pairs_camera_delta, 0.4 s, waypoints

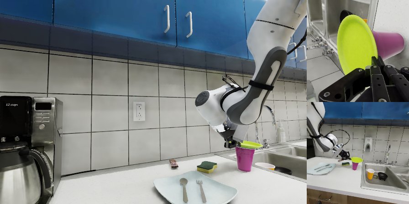R 407 202 731, 65 63 42, -49 77 -41, 5. Camera 417, -2 -100 8

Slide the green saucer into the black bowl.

position x=+165 y=-12 z=+80 rotation rx=-0.5 ry=-12.5 rz=-2.3 grip=-5
